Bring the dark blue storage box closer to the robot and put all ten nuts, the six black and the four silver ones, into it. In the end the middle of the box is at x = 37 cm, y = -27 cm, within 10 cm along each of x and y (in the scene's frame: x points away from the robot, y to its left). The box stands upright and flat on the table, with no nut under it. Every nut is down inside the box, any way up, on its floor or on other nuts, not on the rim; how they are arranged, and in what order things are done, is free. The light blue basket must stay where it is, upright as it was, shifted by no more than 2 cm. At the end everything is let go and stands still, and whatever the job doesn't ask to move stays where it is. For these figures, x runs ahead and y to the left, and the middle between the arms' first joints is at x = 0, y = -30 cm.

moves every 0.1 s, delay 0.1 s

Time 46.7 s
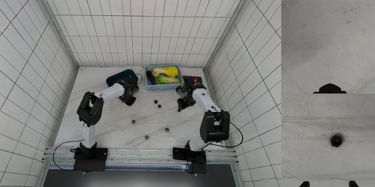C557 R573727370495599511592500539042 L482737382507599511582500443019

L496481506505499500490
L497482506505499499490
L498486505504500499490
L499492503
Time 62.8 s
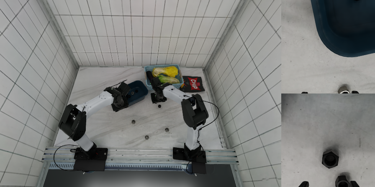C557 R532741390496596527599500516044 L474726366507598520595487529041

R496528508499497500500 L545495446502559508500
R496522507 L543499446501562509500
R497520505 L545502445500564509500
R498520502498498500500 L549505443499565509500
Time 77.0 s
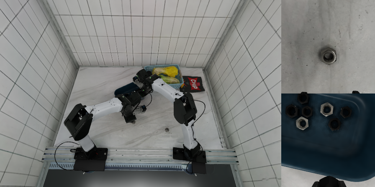C557 R504725395477594526573500568020 L486733350513599506535501406042

L493498496510494475500
L500505501509495477500
L509507506507496481500
L517502511505499487500
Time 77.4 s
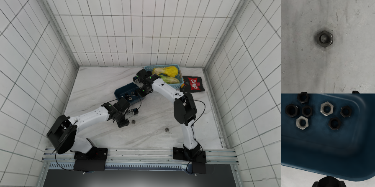C557 R504725395477594526573500568020 L479734346528595514540502408042

L515499510503499491500
L512496509502499493500
L508498506500499495500
L506499504500500496500
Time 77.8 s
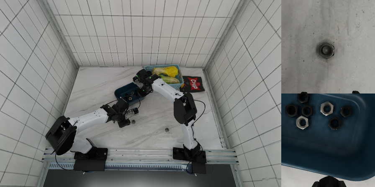C557 R504725395477594525573500568020 L482734347535592517540502409042

L505499503
L504500502
L502501501
hold
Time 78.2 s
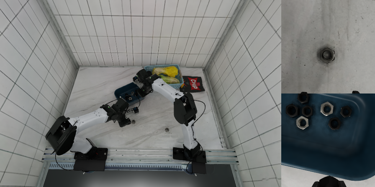C557 R504725395477594526573500568020 L483734348537591518541501409042

L500502500
L499503499
L499502500
hold
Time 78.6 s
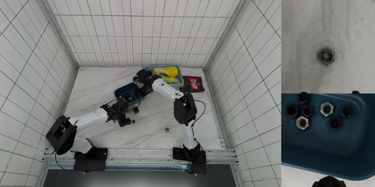C557 R504725395477594526573500568020 L483734348538591518541501409042

hold
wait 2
R488501508501501501490 L503508502498497504500
R476502516502503501490 L507516503496493507500
R452513532507511505490 L512526507495489511500
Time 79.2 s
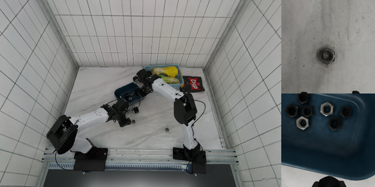C557 R503724396476593527574500567020 L483736348536592516542499409042

R434531543510519507490 L517527512496487511500
R438561539509523508490 L517521515500489508500
R448576536510525509490 L513517515502491504500
R471566527509520507490 L509510512503494501500
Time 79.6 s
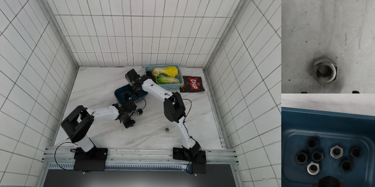C557 R485731406475589538582499557020 L486747349523597510550498413042

R484550523508515506490 L509506511504496500500
R492529517506509504490 L509504509504498500500
R493517514505506503490 L508503508504499500500
R495514509504503502525 L506502506
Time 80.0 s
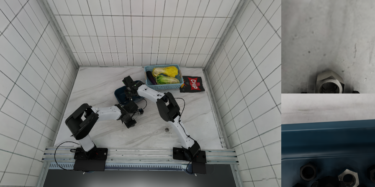C557 R481743410477586546589500545020 L488750351522597512553499415042

R497515506502502500525 L504502505
R501502502501501499521 L503502503
R505488499 L502502502
R525470487498498497500 L502502502
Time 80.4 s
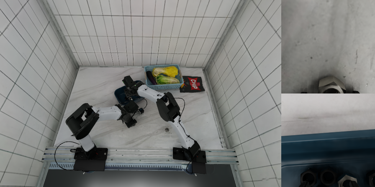C557 R480742411476584548590500543044 L488750352523596514553500415042

R544452477497495496500 L502502502
R564448467495492495500 L502502502501499501460
R574454466494489495500 L501501501500499501460
R579478459490486492500 L500501499499500501476
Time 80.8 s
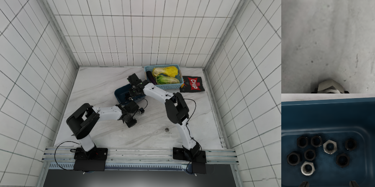C557 R494728402478587545588499547044 L489750352523596515553501415024

R578498451487482489500 L499501499499500501476
R569511438484479488500 L499490500499500501476
R563512430484478488500 L499479502
R552512421484477489500 L502457516500500500490
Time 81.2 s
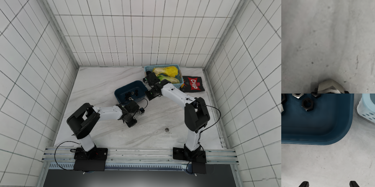C557 R521723388482593533583496556044 L489750352522597514553500415024

R546512416485478490500 L505438532502500497490
R542517413486480491500 L508431551504501495490
R540520411486482491500 L505436559503502495490
R539524417488486493500 L503454557501503497490
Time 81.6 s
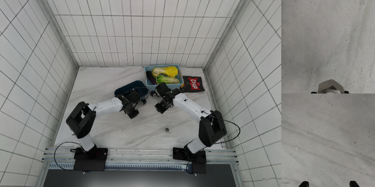C557 R537725362486597519571496570044 L493733365525595519556502417024

R538525424490488495500 L502472552499505498490
R531523444492492497500 L500486534498505499490
R521520462494494498500 L500489522498505498490
R509513481495496499500 L500489508499505498490
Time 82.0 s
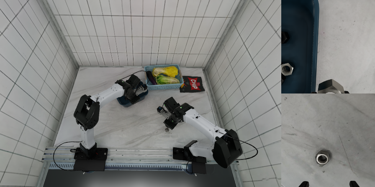C557 R548731340489599512564498577044 L495726384527594520556502417024

R504510490496497499500 L501488503500504498490
R500506495496498499500 L500489501501503498490
R500505495496498499500 L500490501501503498490
R500505495496498499500 L501490502501502497490
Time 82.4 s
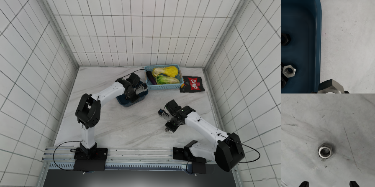C557 R550732338490599511563498578044 L495725384527595518554501416024

R500505495496498499500 L501490502501502497490
R500505496496498499500 L501490502501501497490
R500505496497499499500 L500491502
R500503497 L500493501
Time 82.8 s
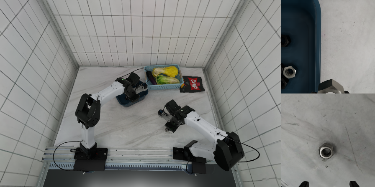C557 R550733337490599509562499578044 L495724385528594518553500415024

R500501498 L500494500
L500495500
L500495500
L500495500
L500495500
L500496500
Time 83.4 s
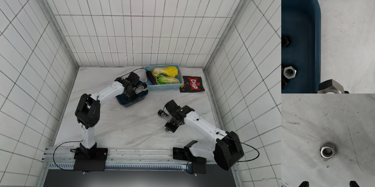C557 R550733337490599508562500579044 L495724385529594518553500415024

L500498500
hold
hold
hold
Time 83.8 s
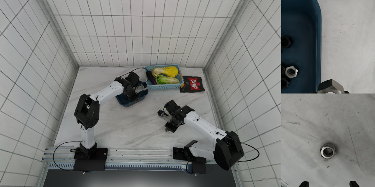C557 R550733337490599508562500579044 L495723385530594519553500415024

hold
R499510501 L502501511
R498520501500501500500 L503501521
R496531501 L507504545501500499490
R492535505502503502500 L509516562500501499490
R490530510504503503500 L508541564498502499490
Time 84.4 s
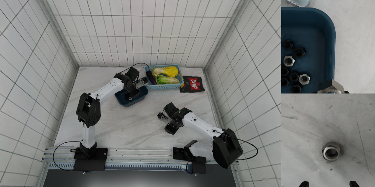C557 R551741334493600504562501579044 L498718395533592524554502416024

R490524513505503503500 L507560557497503499490
R490516515505502504500 L505572535497503499490
R491512513505502503500 L507573523499503498490
R493508511504501503500 L508557512501503498490
